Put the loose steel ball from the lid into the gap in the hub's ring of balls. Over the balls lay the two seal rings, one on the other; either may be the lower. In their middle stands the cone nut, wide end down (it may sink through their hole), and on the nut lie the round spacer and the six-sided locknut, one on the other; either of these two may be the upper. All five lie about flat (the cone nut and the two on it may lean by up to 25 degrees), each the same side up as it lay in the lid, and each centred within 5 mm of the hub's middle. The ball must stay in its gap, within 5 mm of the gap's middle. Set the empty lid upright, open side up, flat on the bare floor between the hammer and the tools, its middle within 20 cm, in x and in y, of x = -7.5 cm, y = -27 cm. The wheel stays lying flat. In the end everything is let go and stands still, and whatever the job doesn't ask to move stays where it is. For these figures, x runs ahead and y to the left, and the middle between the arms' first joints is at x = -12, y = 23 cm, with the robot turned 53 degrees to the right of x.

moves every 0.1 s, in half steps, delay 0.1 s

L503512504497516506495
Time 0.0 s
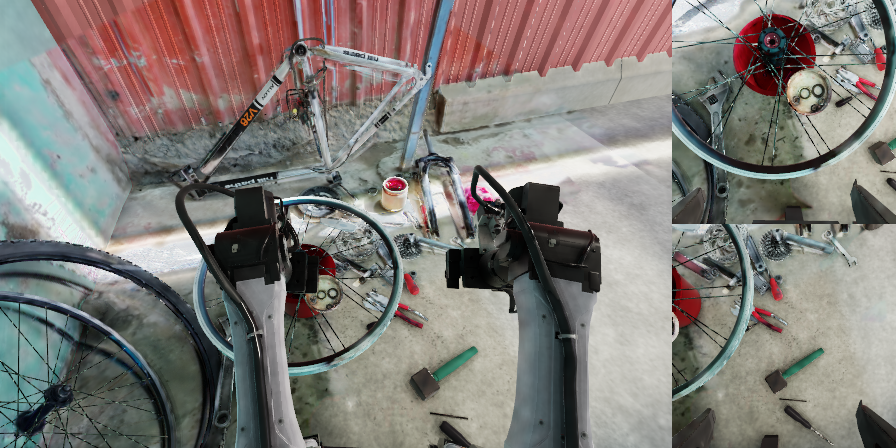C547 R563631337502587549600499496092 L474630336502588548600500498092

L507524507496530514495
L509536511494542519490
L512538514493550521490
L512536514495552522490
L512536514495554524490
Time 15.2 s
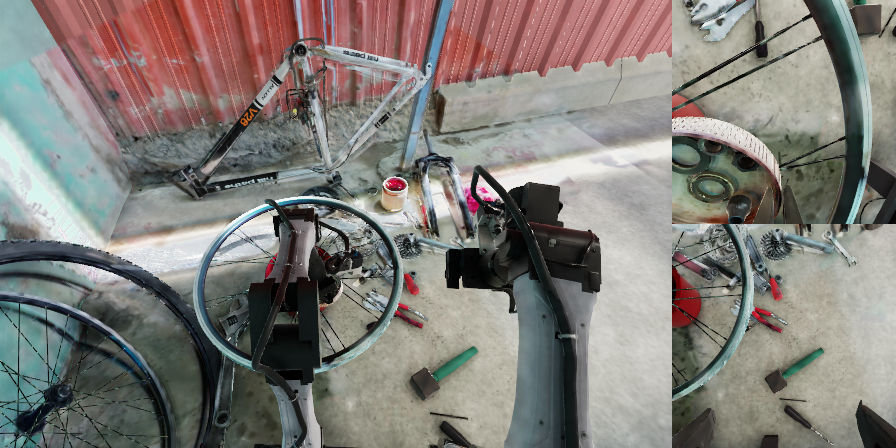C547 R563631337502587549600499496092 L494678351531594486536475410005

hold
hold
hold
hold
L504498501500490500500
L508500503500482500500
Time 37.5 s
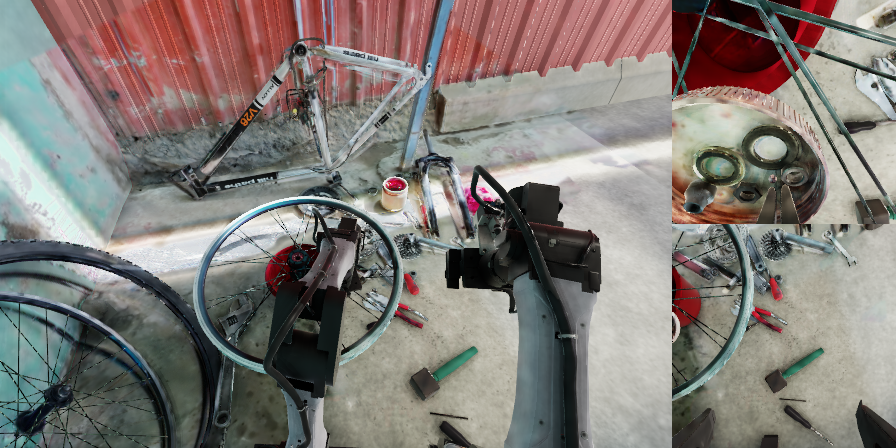C547 R563631337502587549600499496092 L496688359491599511596506528002

L499504496
L499504496
L499504496
L499504496
L499504496
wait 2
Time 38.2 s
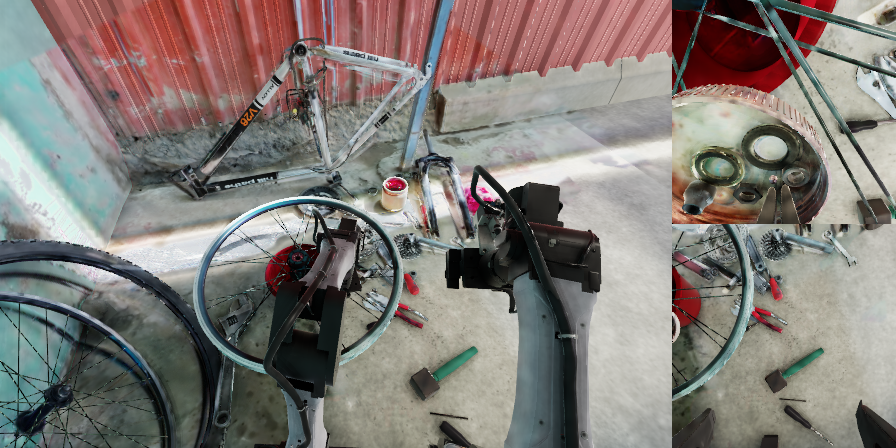C547 R563631337502587549600499496092 L496689358491599510596506528002

hold
hold
L500498502500500500508
L498498502500500500508
L496498501500500500505
L496498503
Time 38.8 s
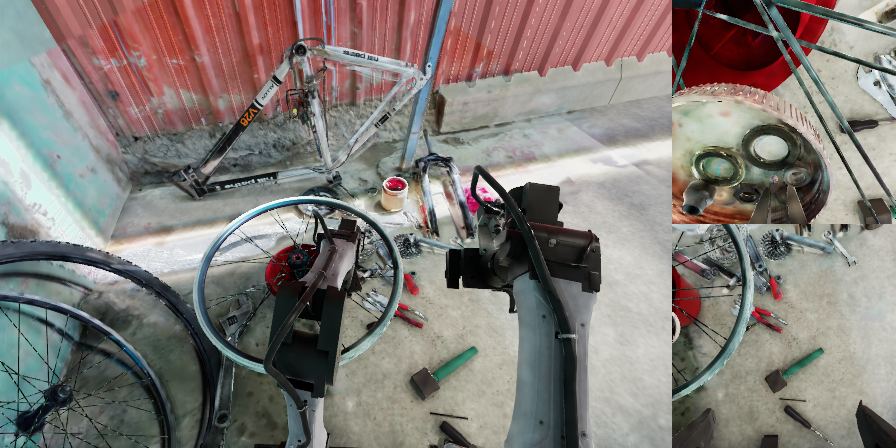C547 R563631337502587549600499496092 L496689358491599510596506528008

L498498502
L498498502
L498498502
L498498502
L498498502
L498498502
L498498502
L498498502
L498498502
L498498502
L498498502
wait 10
L502498502
hold
L502498502
hold
hold
hold
L499498504
L497498506
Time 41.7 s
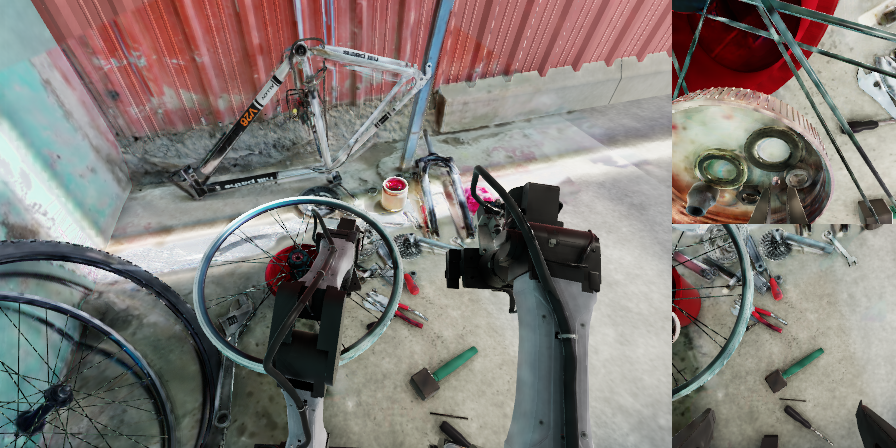C547 R563631337502587549600499496092 L495689359491599511596506527009

L495498507
L493500507502500500500
L495500509
L495500507502500500500
L495502507
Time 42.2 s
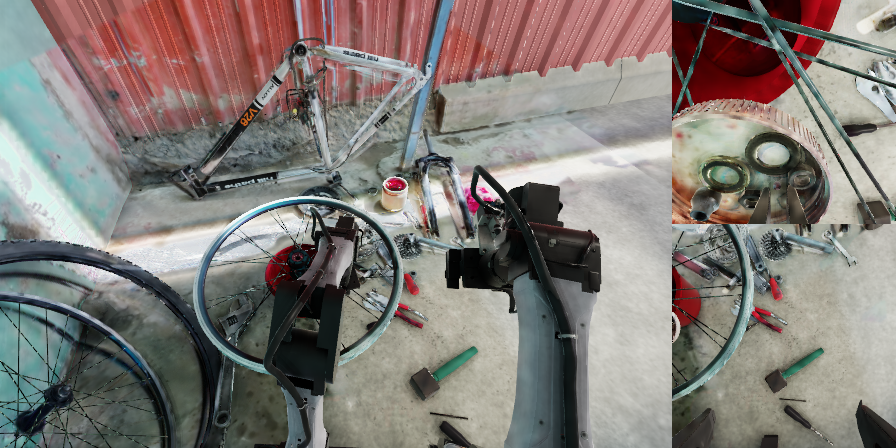C547 R563631337502587549600499496092 L495689360491599511596506528009

L495504505
L497504506
L499504504
L499502506
L499502504
L499502504
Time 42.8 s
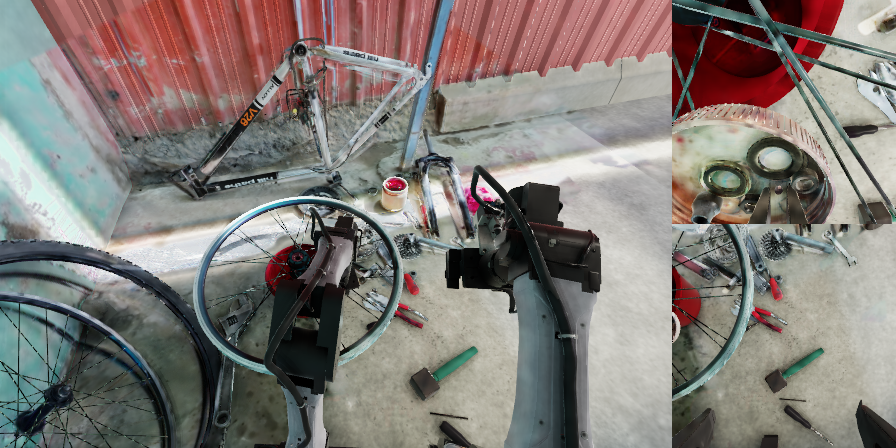C547 R563631337502587549600499496092 L494689360491599511596506528009

hold
hold
hold
hold
hold
L498502498
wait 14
L498504498
L498506498
L498506498
L498506498
L498506498
L498506498
L498506498
L498504498
L498506498
L498504498
L498506498498500500495
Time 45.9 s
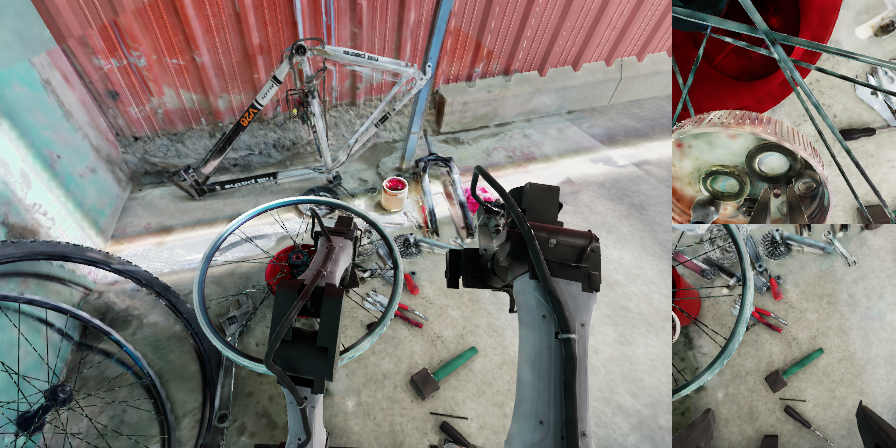C547 R563631337502587549600499496092 L494689361491599512596505528009

L498506498498500500495
L496506498498500502495
L496506498
L496506498
L496504498
L498504498498498502509
L498504498
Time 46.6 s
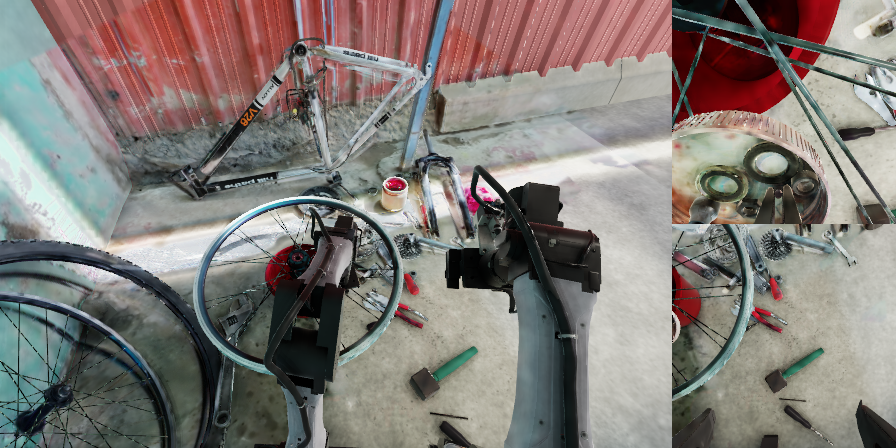C547 R563631337502587549600499496092 L495689361492599512596505527004

L498504498
L498504498
L498504498
L498504498
L498504498
L498504498
L498502498
L498498498
L499492496502500500500
L500484498
L499486496
L501486496
L500486498
L501486496
L500486498
L500486498
L500486498
L500486498
L500482498
L501478496506500501500
L500474498506500499500
L501470494506500499500
L501470494506500499500
L501470496508500499500
L502470498508500499500
L502470498506500499500
L502470498506500499500
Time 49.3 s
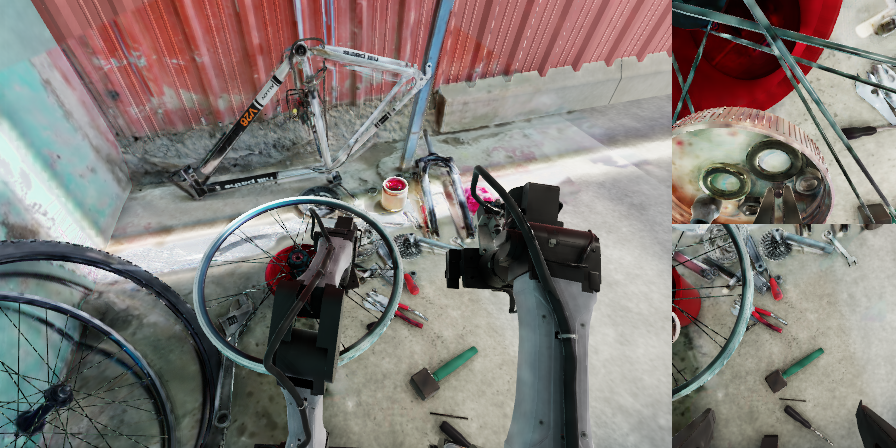C547 R563631337502587549600499496092 L494689361491599512596505527004

L504470501508500499500
L504470501508500499500
L505474505508500497500
L505482505
L506492503
L506498503
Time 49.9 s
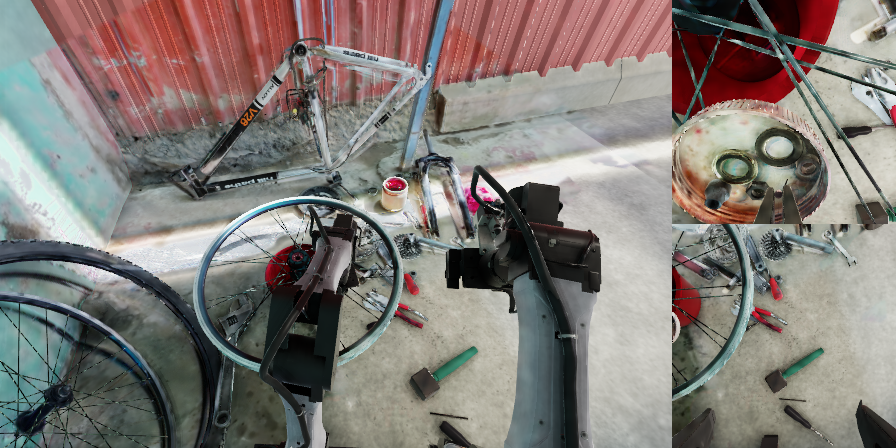C547 R563631337502587549600499496092 L494686360491598515596504528004

L506498503
L506498503
L504498502
L504498502
L504498501
L504498501
L504498502
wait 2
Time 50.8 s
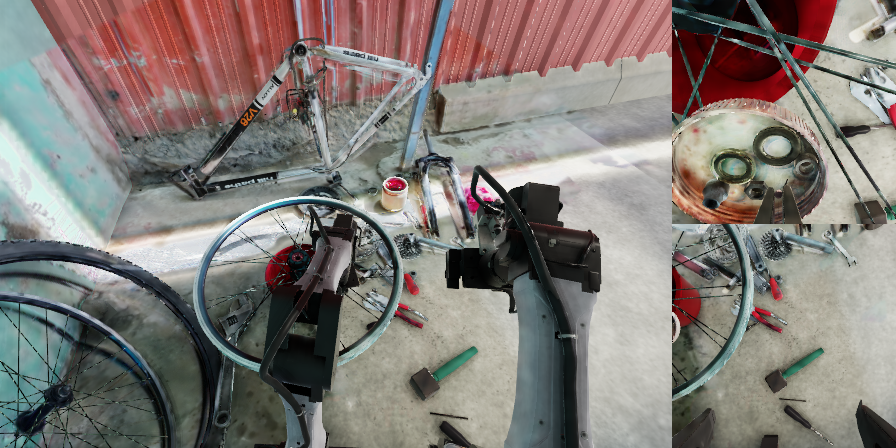C547 R563631337502587549600499496092 L494686360492598515596504528004

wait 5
L500492502
L500486500504500501500
L502474500
L502462498504502501500
L504450501502506500500
L506442503502512502500
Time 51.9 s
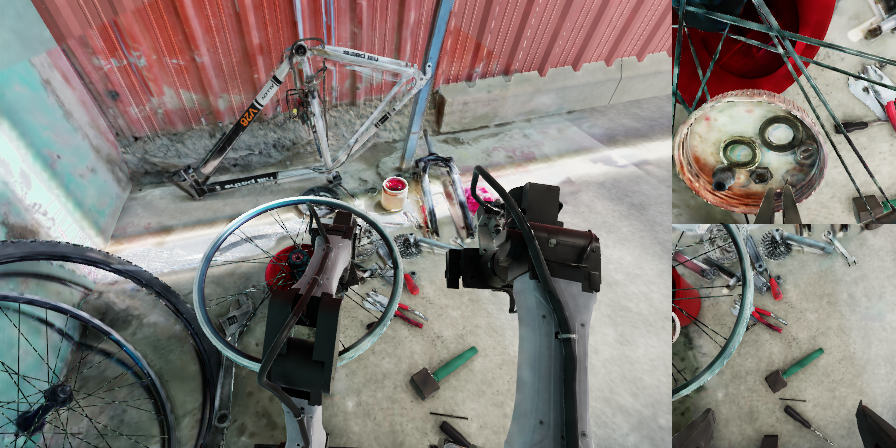C547 R563631337502587549600499496092 L494681359492599515596504528004

L500450514502524502500
L495460526501536504500
L487478537499548506500
L480496544495556507500
L470514547491558509500
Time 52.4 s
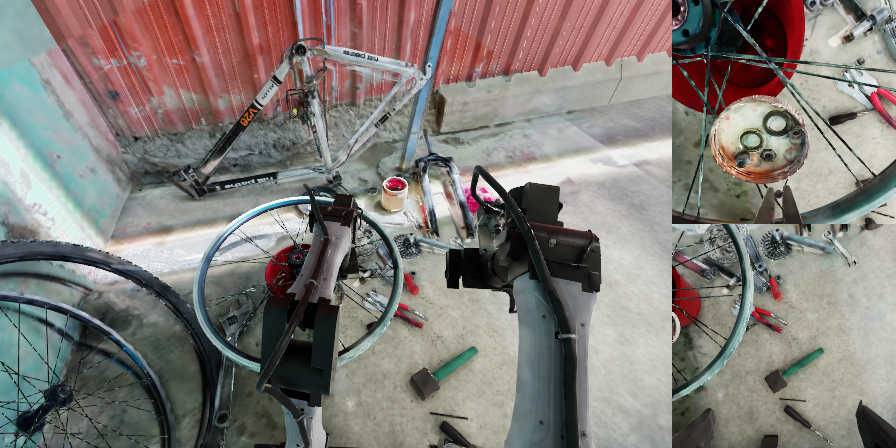C547 R563631337502587549600499496092 L494669364493598520599505509004

L466526544487560508500
L468526544489562509500
L470522547491564509500
L472522545491564509500
L470524545489564509500
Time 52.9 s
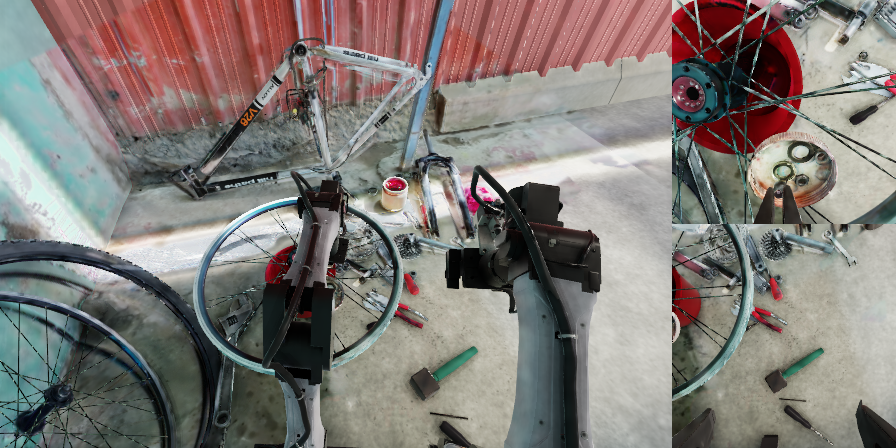C547 R563631337502587549600499496092 L489668373494598520596511476004

L471528541489564509500
L469528540489562507500
L471530535489562507500
L472530533491562507500
L474532527489564507500
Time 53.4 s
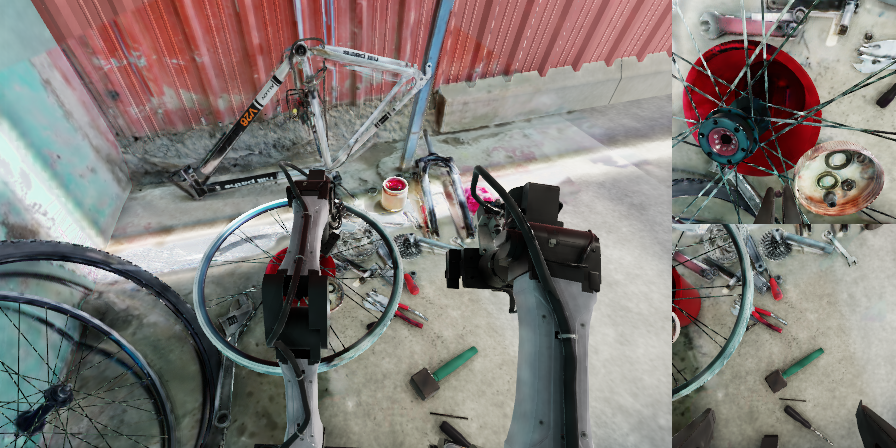C547 R563631337502587549600499496092 L483668381496598519581514444004

L475534525489564507500
L474536527489564505500
L473536525489562505500
L473536525489562505500
L473538523491562505500
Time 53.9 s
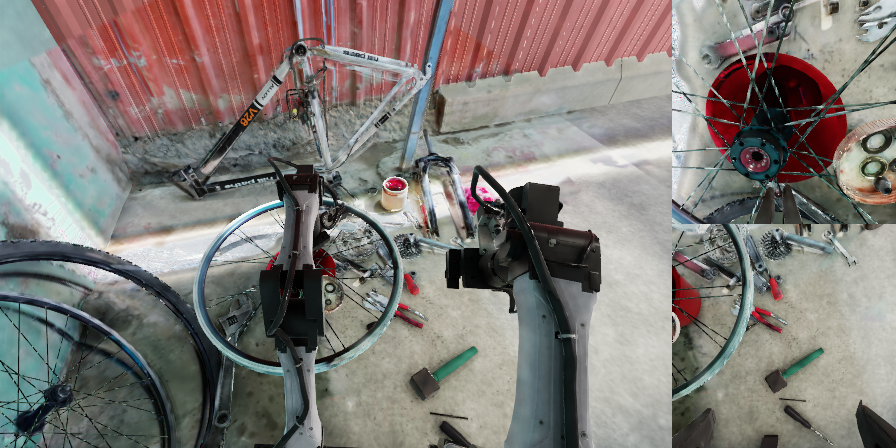C547 R563631337502587549600499496092 L479668385498598517556515418004

L475538523491564505500
L473538523489564505500
L475542523491556505500
L479546522494544503500
L482546514494536501500
